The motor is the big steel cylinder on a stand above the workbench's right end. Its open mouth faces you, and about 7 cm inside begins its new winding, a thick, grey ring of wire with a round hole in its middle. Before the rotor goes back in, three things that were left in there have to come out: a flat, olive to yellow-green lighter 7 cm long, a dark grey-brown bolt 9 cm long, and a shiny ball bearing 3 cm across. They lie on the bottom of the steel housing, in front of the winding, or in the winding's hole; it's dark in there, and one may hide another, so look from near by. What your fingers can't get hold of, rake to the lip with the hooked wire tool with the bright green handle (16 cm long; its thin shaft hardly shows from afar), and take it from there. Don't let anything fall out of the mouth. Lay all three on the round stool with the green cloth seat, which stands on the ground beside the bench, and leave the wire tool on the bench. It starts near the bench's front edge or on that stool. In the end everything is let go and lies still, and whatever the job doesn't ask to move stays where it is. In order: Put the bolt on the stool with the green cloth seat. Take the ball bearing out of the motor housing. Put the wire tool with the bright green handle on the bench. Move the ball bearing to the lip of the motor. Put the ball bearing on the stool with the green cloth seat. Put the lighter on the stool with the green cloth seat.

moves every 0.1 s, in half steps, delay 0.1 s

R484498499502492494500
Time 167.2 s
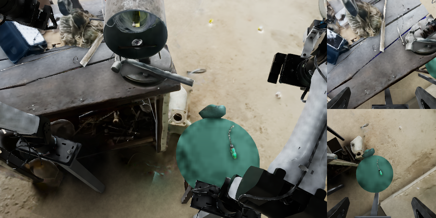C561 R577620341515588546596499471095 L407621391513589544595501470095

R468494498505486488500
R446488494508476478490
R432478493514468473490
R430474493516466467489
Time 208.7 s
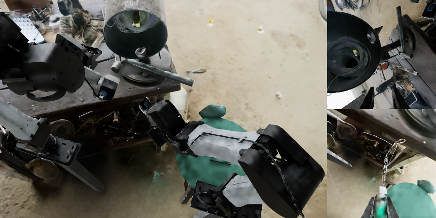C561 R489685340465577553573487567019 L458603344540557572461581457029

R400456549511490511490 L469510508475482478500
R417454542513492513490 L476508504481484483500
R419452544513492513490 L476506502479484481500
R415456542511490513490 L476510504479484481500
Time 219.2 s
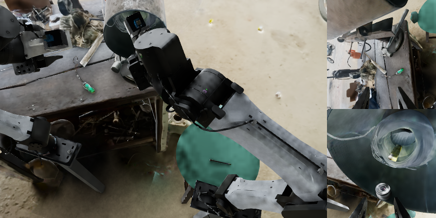C561 R483605350462541583587487547042 L434604351542565563516563424040

R508494499
hold
hold
R498504500
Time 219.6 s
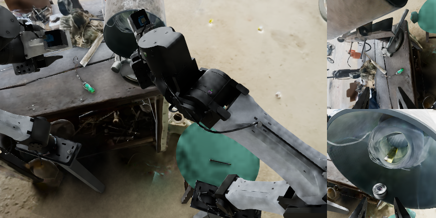C561 R484604350462540583588487546042 L434604351542565563516563424040

R498504500
R496504500
R496504498
R496504498
R496504498
R498504500
R498504500
R493512510500498496500
R489518517499496492500
R486526527499496490500
R482528531499494488500
R482520525501494490500
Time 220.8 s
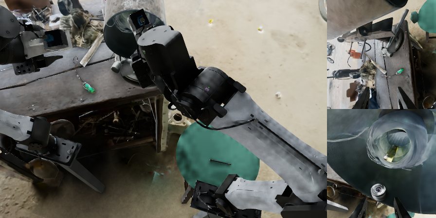C561 R484607353463543582587485547042 L434604351542565563516563424040

R484514521503494492500
R485510519502494494500
R487508519502494494500
R485512519499494492500
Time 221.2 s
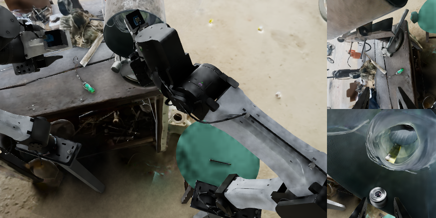C561 R483609355463545582586483548042 L434604351542565563516563424040

R487512519499496492500
R488514521497496490495
R492514522497498490495
R497512518497500492500
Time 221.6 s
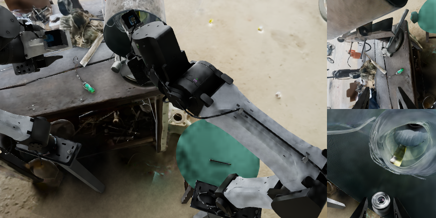C561 R481610357462546580584481551037 L434604351542565563516563424040

R499510512497500492500
R501508510497500492500
R501508510498500494500
R501508510498502494500
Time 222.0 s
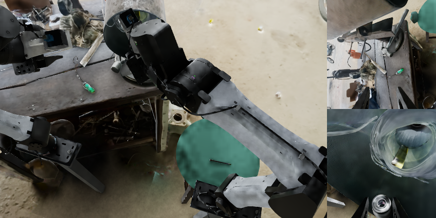C561 R480610357462547580583481552037 L434604351542565563516563424040

R501508510
R503506510
R503506510
R503506510
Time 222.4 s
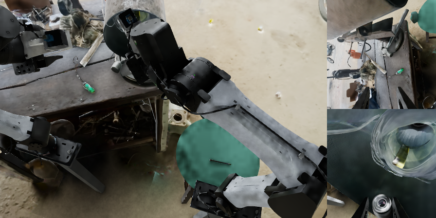C561 R480611357462548579583480552037 L434604351542565563516563424040

R501506510
R501506510
R503506510
R501506510
R501506512
R499508516502504500500
R499510516
R499512516
R499512516
R499512516
R499512516
R499512516
R499512516
R499512516500504500495
R499512516500504500495
R499512514502504500495
R497510514502504500495
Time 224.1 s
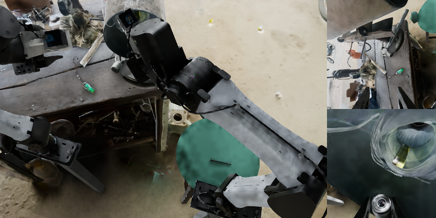C561 R480611357462548579583480552032 L434604351542565563516563424040

R497510514502504500495
R497510512502504502495
R497510512502504502495
R497510512500504502495
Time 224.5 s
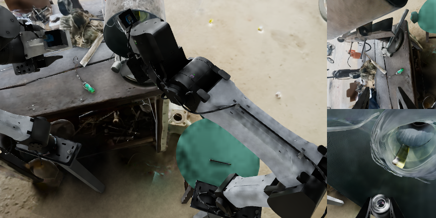C561 R480611357462548579583479552029 L434604351542565563516563424040

R497510512500504502508
R497510512
R497510512
R497510512
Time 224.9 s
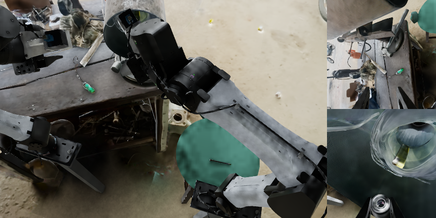C561 R480611357462548579583479552029 L434604351542565563516563424040

R497510512
R497510512
R497510512
R497510512
R497510512
R497510512
R497510512
R497510512
R497510512
R499504510504506504500
R499498508505508508500
R500492506509512513500
R500484504513518517500
R500480502515520521500
R502476498516522523500
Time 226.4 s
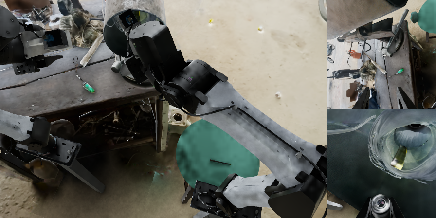C561 R480611358464543583586480547029 L434604351542565563516563424040

R506476498513518519500
R506478494509512515500
R507480490505506512500
R507480490505504510500
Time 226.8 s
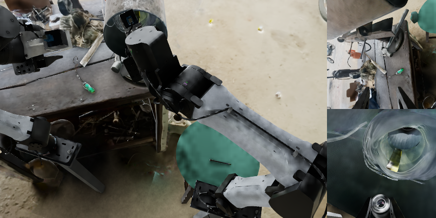C561 R480610359468539586589482542029 L434604351542565563516563424040

R507482490505504510500
R507480490505504510500
R505482490505502508500
R503484490504500506500
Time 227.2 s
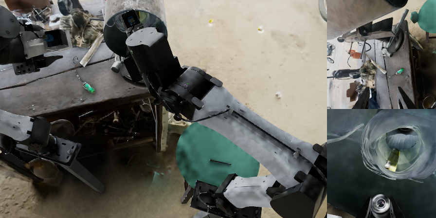C561 R481609359469537587590484539029 L434604351542565563516563424040

R498488494
R496492496
R496496500
R496496500
